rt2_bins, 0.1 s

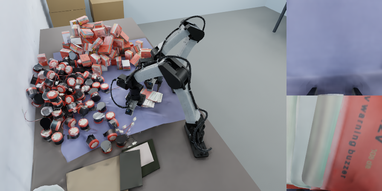R 158 -170 15, 7 23 -97, 92 -39 -3, 61. L 273 -43 14, -9 -17 -98, 87 -50 0, 36. Camera 346 787 886, -9 -72 -69, -99 12 0

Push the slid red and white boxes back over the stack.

0 128 129 128 128 129 128 90 127 129 128 128 129 131 156
